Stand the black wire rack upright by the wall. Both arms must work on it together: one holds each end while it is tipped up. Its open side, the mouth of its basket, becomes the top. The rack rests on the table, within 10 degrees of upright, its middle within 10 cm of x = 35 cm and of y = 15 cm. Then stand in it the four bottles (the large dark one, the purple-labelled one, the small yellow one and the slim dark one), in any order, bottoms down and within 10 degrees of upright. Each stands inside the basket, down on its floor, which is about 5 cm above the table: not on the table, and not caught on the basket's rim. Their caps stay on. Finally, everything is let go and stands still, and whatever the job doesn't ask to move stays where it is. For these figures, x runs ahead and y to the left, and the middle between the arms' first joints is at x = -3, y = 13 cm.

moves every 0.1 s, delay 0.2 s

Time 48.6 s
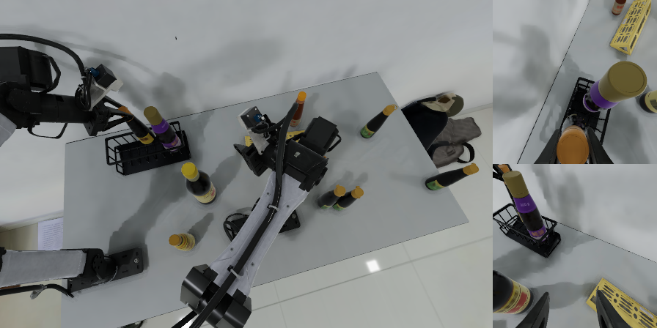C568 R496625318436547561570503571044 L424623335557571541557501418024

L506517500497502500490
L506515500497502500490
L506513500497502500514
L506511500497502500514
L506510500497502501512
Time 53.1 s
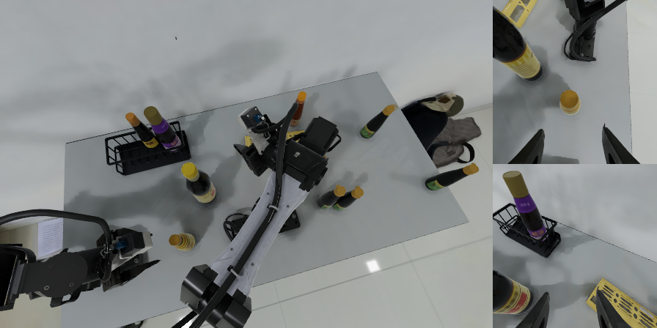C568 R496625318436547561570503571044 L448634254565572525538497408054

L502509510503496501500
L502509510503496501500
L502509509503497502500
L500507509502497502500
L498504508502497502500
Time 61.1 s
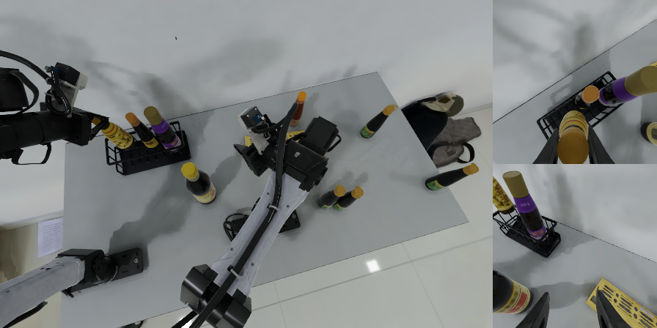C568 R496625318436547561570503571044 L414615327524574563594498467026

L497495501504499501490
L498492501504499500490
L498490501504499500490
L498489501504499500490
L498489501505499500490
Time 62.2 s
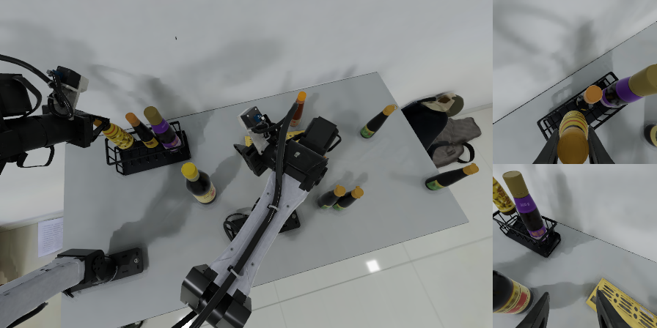C568 R496625318436547561570503571044 L413616327523573565595499468026

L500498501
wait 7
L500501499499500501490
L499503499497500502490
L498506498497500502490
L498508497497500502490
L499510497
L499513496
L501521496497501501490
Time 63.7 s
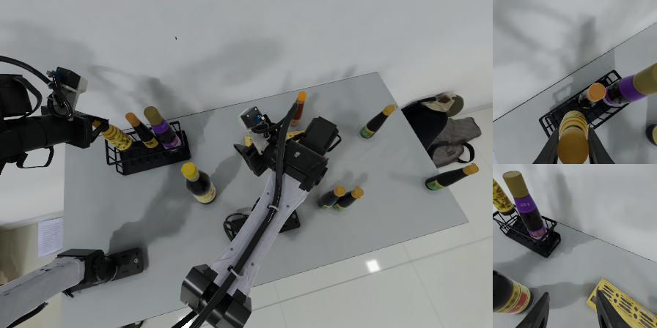C568 R496625318436547561570503571044 L412617326521574564595500470026

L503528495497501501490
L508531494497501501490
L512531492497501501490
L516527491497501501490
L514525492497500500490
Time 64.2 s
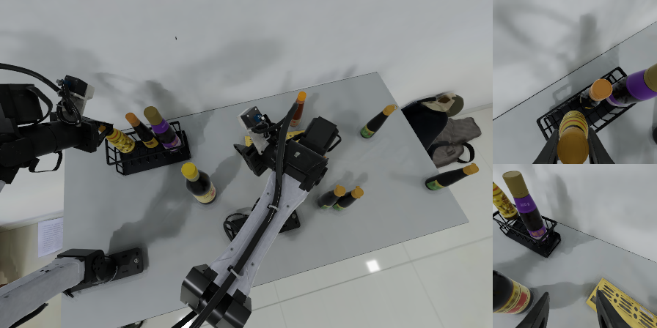C568 R496625318436547561570503571044 L413623326520574565595501470026

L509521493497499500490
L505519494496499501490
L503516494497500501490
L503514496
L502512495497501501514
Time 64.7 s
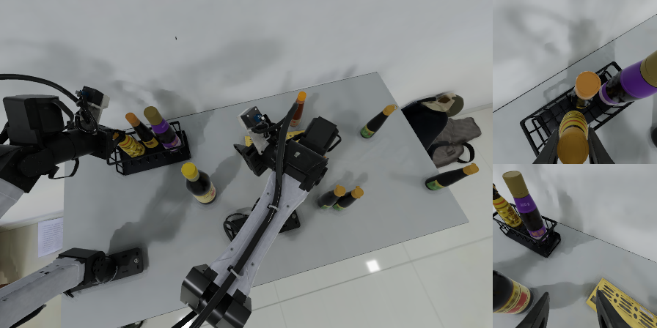C568 R496625318436547561570503571044 L417629325521574564595500469026

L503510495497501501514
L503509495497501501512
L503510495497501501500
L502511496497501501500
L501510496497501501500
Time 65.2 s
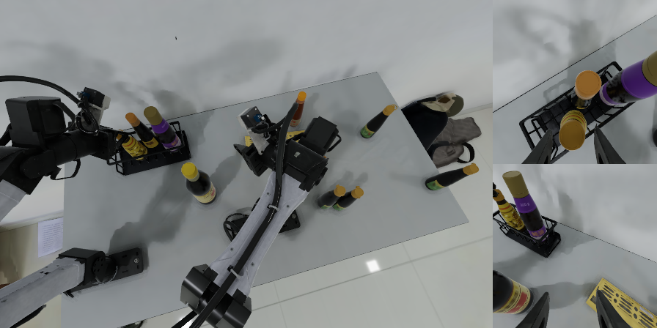C568 R496625318436547561570503571044 L417629325520574565595500469038

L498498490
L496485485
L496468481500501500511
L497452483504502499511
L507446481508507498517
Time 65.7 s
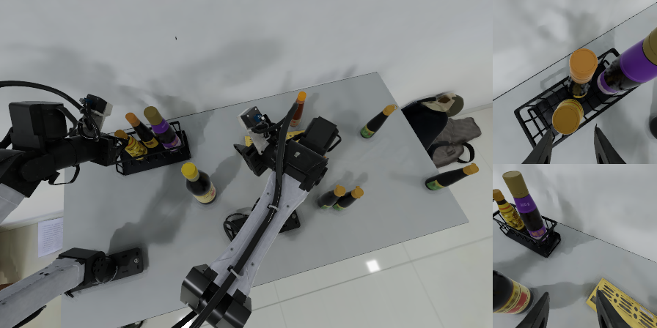C568 R496625318436547561570503571044 L417631320520578559595499469041

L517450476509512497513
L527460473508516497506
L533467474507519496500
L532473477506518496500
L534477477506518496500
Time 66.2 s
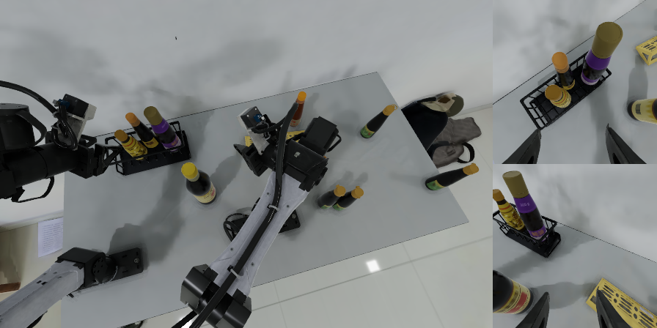C568 R496625318436547561570503571044 L421616309527574561592500460061

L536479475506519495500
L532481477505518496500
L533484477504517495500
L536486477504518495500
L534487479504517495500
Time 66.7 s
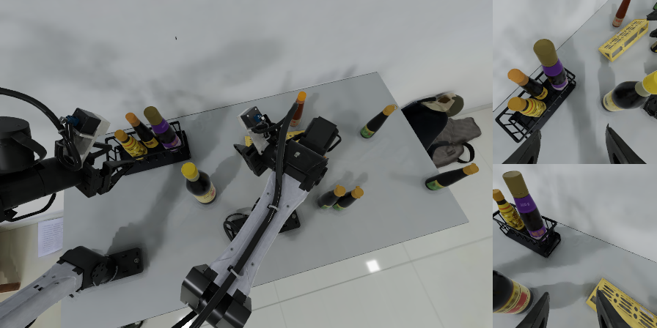C568 R496625318436547561570503571044 L434610300544569558580500440061

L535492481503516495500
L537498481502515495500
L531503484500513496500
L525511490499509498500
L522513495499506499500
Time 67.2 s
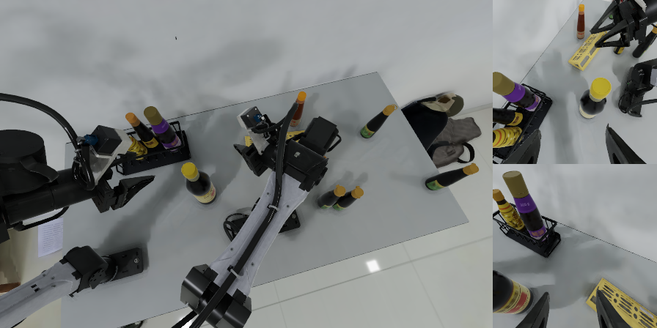C568 R496625318436547561570503571044 L449606292561562550563501422061

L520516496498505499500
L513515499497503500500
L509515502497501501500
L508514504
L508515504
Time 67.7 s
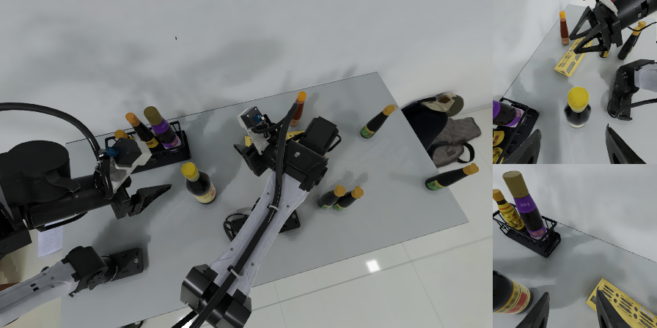C568 R496625318436547561570503571044 L457609289567558545556500417061

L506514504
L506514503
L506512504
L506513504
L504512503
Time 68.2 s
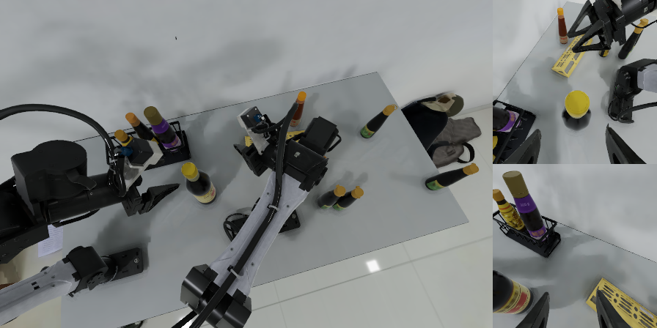C568 R496625318436547561570503571044 L460612291568559544555499417061

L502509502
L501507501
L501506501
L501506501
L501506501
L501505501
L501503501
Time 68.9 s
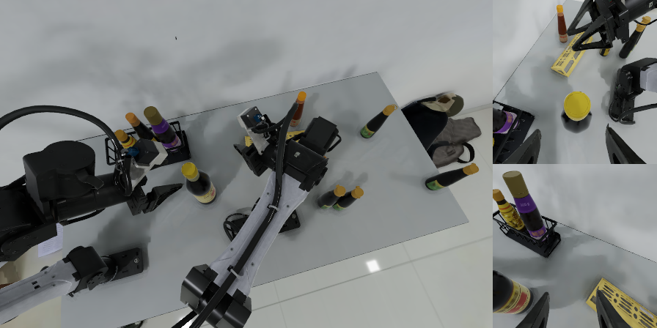C568 R496625318436547561570503571044 L461614291567560544555499417061

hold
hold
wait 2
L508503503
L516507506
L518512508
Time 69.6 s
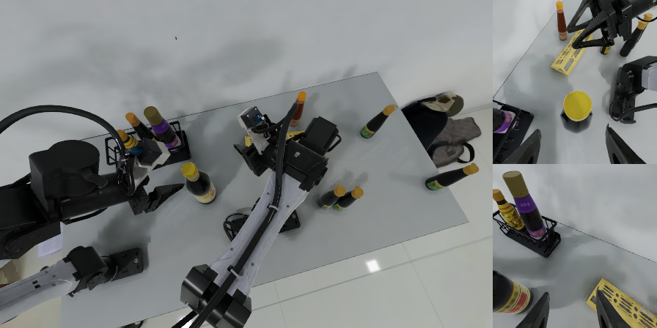C568 R496625318436547561570503571044 L461615292567560544555499417061

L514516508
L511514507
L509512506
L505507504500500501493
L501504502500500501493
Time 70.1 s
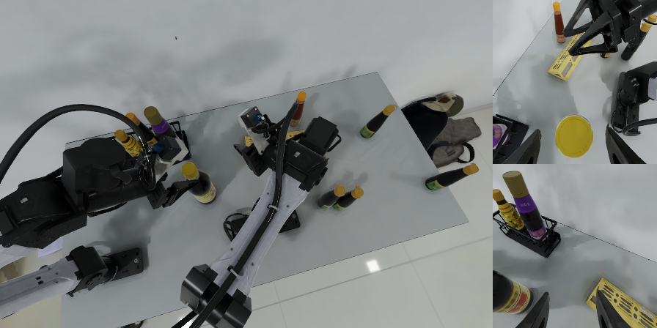C568 R496625318436547561570503571044 L468620295567560543555499416061

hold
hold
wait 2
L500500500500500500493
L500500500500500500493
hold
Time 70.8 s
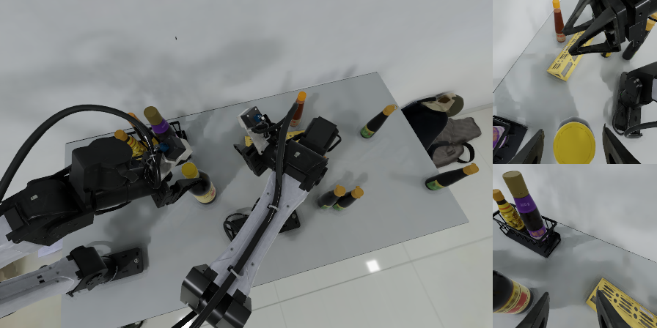C568 R496625318436547561570503571044 L469621296567561543555499417053

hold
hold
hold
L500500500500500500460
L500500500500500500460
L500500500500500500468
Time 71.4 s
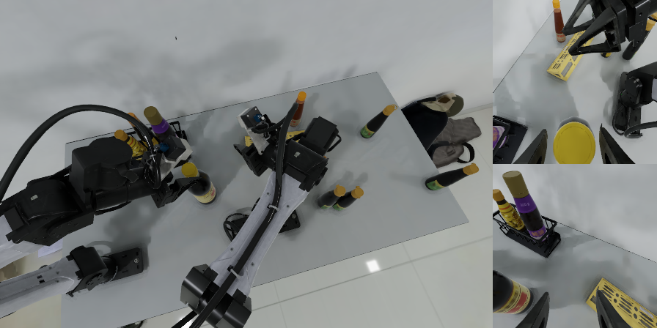C568 R496625318436547561570503571044 L469621296567561543555499417040

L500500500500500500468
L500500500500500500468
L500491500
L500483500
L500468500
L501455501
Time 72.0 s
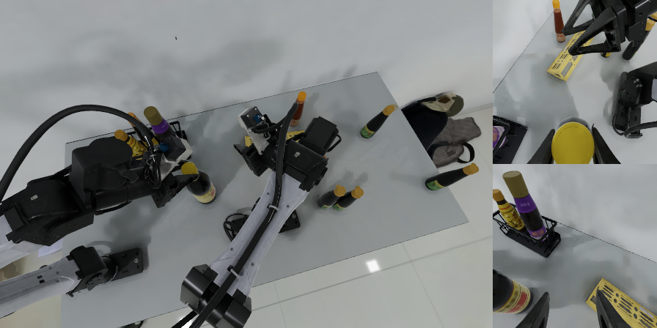C568 R496625318436547561570503571044 L469621296566561543555499417032

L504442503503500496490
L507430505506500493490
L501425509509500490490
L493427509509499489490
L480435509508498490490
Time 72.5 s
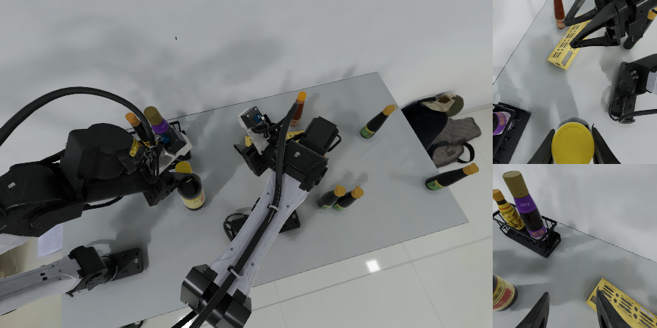C568 R496625318436547561570503571044 L467615295560570539556498417032

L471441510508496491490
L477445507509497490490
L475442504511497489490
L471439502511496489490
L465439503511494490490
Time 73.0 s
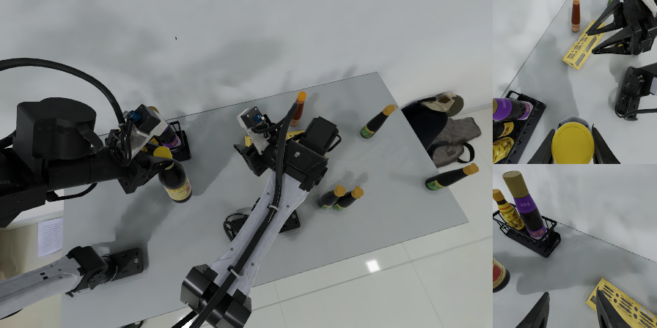C568 R496625318436547561570503571044 L458606299556571543563498422032

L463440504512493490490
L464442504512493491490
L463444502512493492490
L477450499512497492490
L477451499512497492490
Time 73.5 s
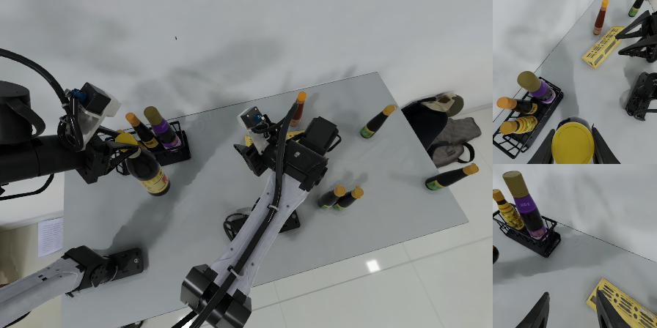C568 R496625318436547561570503571044 L441598303549570552574497433032

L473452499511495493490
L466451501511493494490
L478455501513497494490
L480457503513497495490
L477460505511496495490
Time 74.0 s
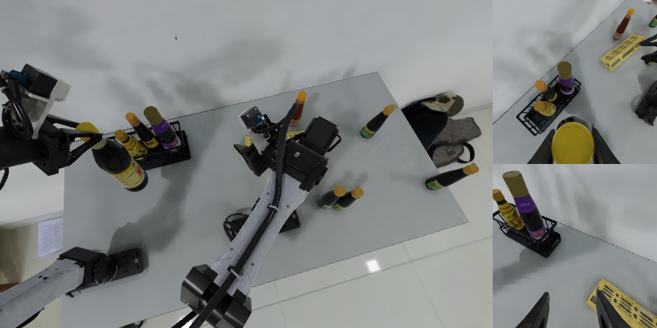C568 R496625318436547561570503571044 L427592305541569560584497446032

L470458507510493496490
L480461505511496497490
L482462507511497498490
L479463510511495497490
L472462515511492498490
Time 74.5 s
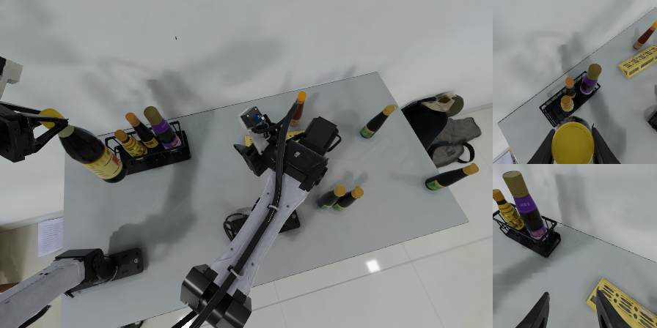C568 R496625318436547561570503571044 L414587309532568566591497458032

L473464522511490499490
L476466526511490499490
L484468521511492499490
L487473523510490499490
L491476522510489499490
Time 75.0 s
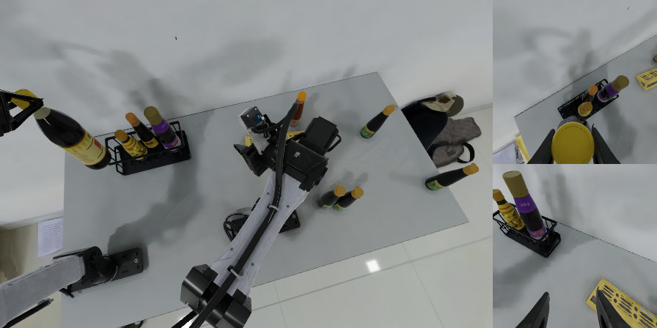C568 R496625318436547561570503571044 L402584318522568570596497472032

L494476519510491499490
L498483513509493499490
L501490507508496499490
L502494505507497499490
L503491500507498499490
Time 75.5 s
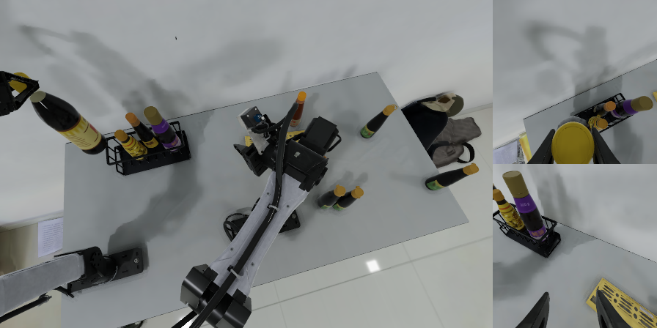C568 R496625318436547561570503571044 L397585327513566574599499484032

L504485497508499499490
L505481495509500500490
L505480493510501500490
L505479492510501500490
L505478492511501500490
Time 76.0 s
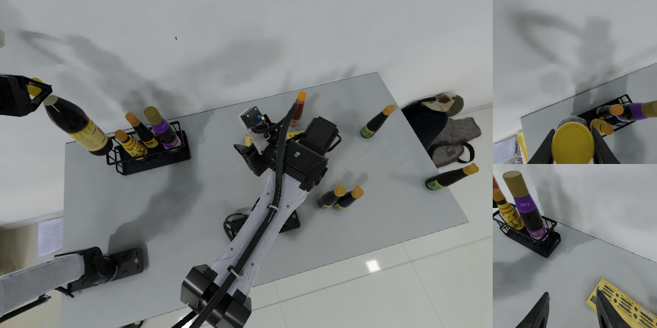C568 R496625318436547561570503571044 L396592330511568572599498488032

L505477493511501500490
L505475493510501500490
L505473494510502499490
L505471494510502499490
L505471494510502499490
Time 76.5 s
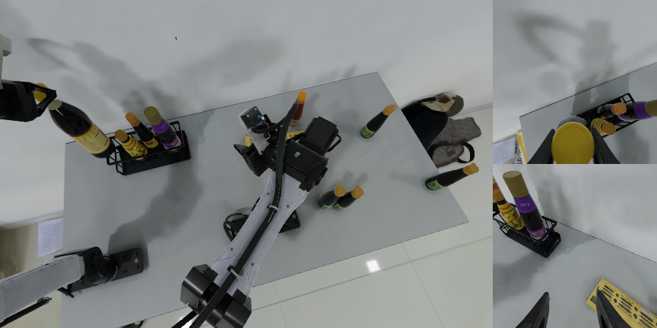C568 R496625318436547561570503571044 L396595329510568573599498488032

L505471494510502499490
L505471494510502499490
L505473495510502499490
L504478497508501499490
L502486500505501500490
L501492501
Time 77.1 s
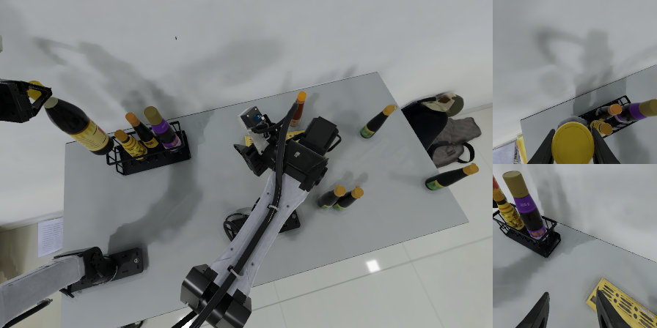C568 R496625318436547561570503571044 L397590328511564576599499487032

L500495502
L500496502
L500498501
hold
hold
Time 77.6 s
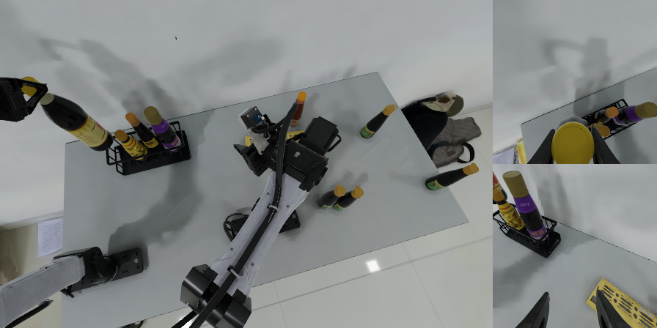C568 R496625318436547561570503571044 L398588327512561578599499486032

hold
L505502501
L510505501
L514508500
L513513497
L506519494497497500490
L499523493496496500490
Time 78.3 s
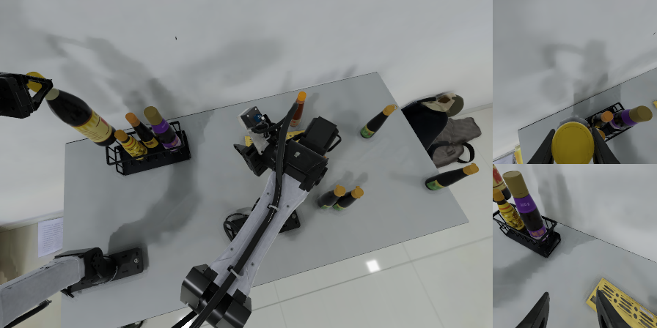C568 R496625318436547561570503571044 L402586329514559580599500484032

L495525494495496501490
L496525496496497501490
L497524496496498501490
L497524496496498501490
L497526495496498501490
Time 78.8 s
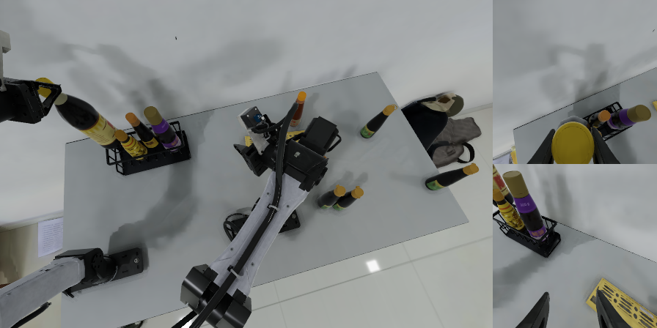C568 R496625318436547561570503571044 L403590328513559580599499485032

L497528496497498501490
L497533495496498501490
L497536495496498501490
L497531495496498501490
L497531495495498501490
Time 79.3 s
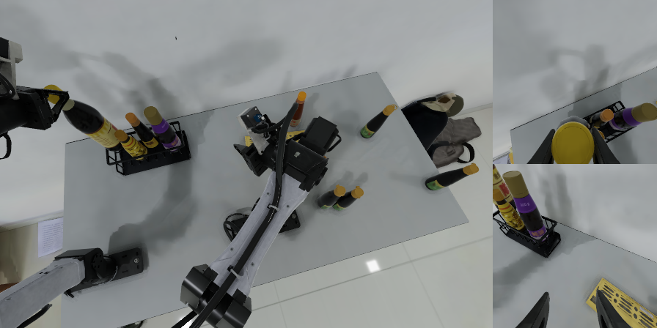C568 R496625318436547561570503571044 L403595328513558581599499485032

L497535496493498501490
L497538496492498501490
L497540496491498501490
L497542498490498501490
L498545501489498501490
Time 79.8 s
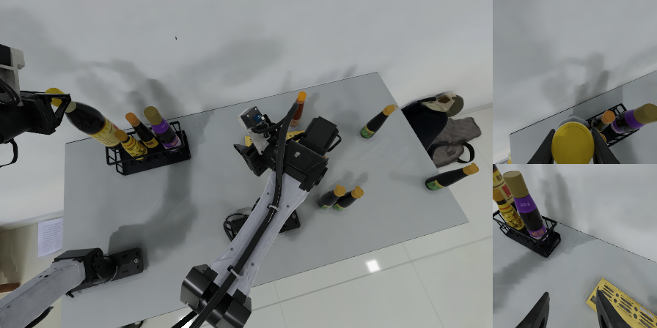C568 R496625318436547561570503571044 L403596328513553584599500485032

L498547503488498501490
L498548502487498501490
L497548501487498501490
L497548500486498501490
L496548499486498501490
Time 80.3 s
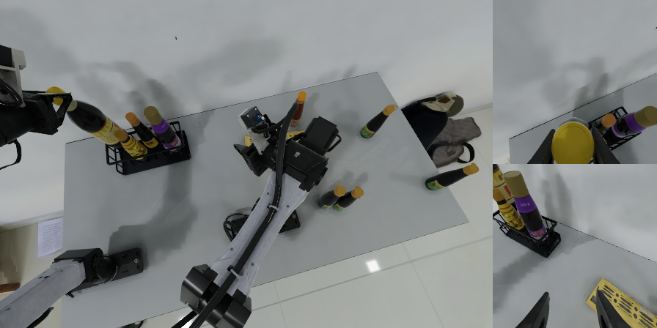C568 R496625318436547561570503571044 L404596329513551585599501484032

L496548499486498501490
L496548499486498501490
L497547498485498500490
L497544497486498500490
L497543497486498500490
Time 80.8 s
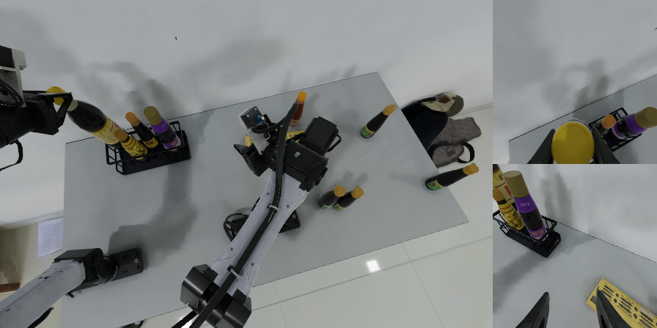C568 R496625318436547561570503571044 L404596329513550586599501484032

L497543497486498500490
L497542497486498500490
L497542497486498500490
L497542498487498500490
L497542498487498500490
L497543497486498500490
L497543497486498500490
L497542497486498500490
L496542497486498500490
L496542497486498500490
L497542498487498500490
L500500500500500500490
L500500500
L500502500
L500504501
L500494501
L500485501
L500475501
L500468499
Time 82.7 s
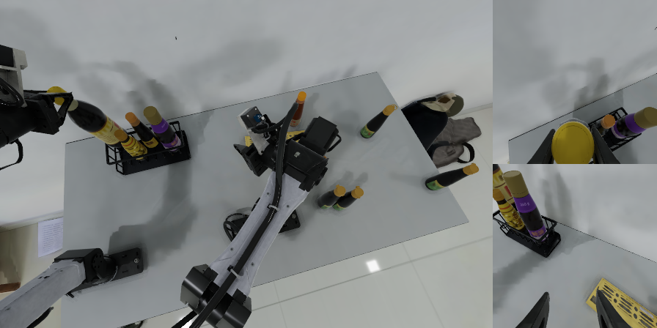C568 R496625318436547561570503571044 L404596329513551585599501484032

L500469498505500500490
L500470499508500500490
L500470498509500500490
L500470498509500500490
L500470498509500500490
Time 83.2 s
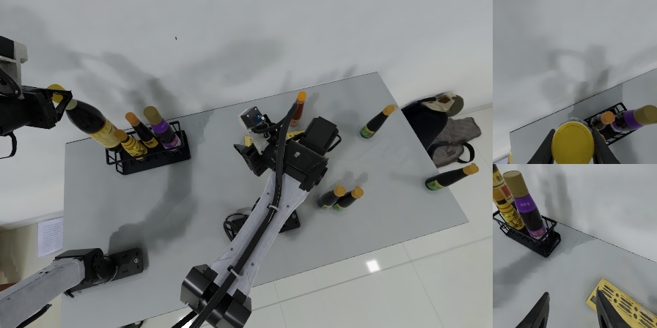C568 R496625318436547561570503571044 L403596330513557581599499485032

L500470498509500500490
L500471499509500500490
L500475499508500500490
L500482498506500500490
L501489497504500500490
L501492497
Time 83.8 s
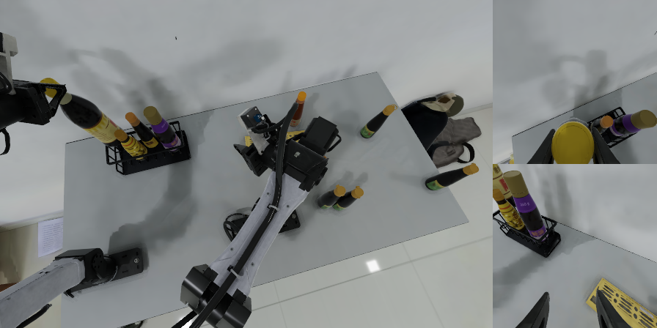C568 R496625318436547561570503571044 L403591330513554583599500485032

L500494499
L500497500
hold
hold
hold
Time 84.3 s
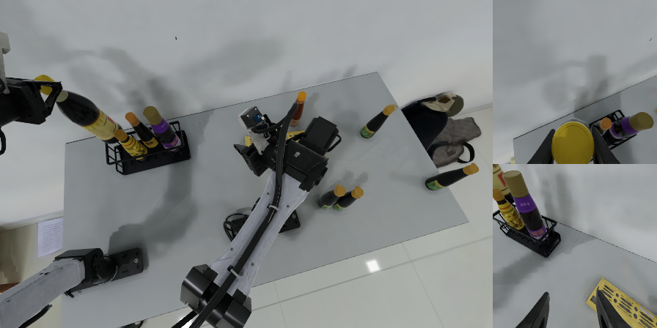C568 R496625318436547561570503571044 L403589329513551585599501485032

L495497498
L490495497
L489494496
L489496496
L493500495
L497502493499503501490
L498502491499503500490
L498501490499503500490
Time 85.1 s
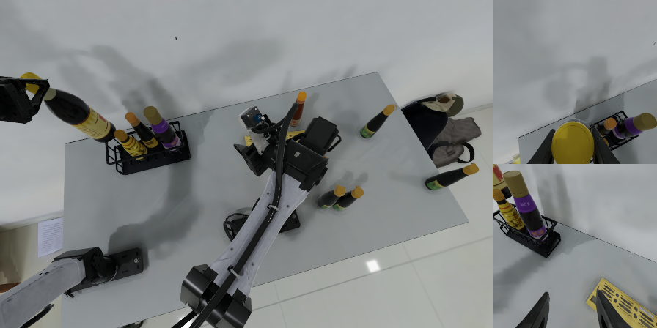C568 R496625318436547561570503571044 L399586328511550586599500487032

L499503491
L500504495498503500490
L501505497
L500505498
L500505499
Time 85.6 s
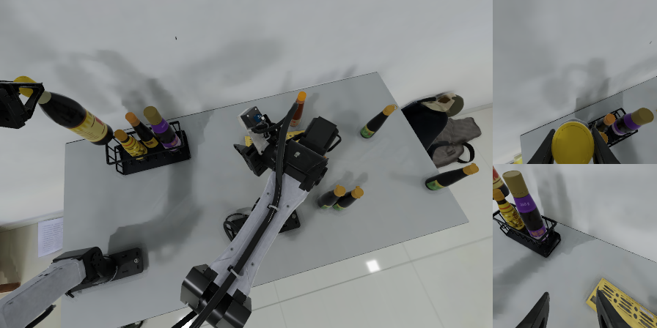C568 R496625318436547561570503571044 L399585325512550586599500486032

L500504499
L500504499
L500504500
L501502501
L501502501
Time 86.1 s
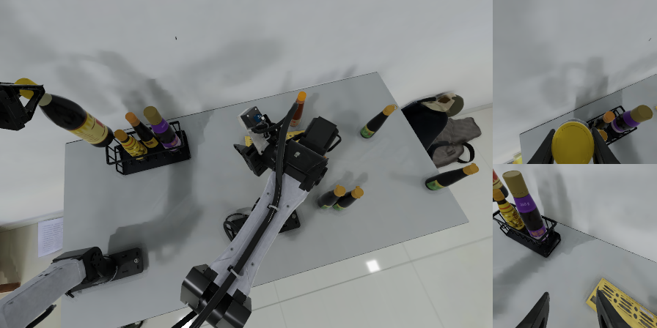C568 R496625318436547561570503571044 L399586325513551585599500485032

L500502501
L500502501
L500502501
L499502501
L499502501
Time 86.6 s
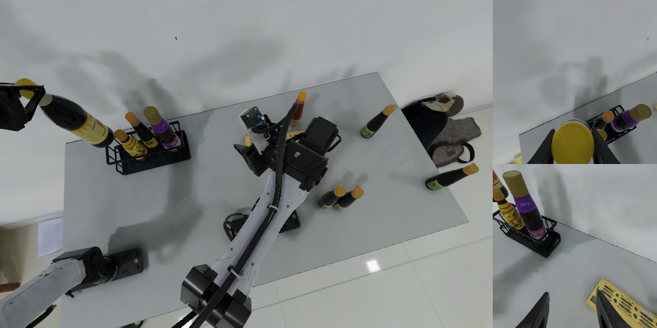C568 R496625318436547561570503571044 L399586325514551585599500484032

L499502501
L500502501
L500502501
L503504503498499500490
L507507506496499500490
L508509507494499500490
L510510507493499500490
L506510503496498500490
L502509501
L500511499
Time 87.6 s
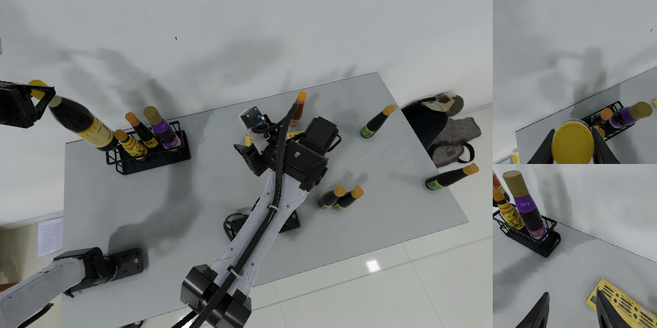C568 R496625318436547561570503571044 L401589327515557581598499483032

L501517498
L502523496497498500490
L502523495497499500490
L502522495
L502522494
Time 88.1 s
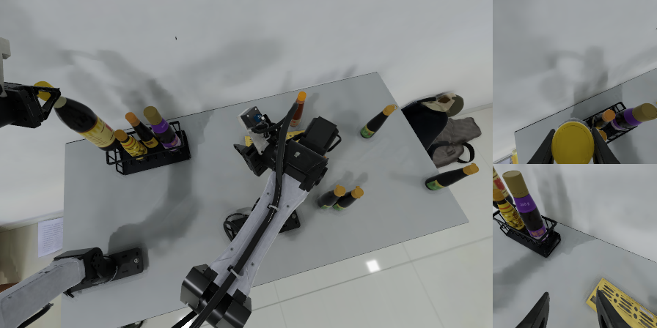C568 R496625318436547561570503571044 L401592328514557581599499484032

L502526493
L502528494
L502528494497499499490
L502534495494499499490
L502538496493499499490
